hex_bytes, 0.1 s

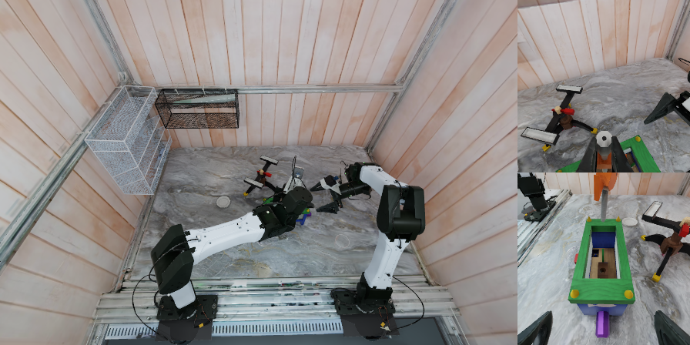R 225 742 462, -91 41 -9, -9 0 100, 92. L 114 621 448, 22 33 92, 96 8 -26, 13. Camera 880, 0 78 63, 100 0 0

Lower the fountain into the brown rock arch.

8008008008008008000007E48018078027F1808FFF
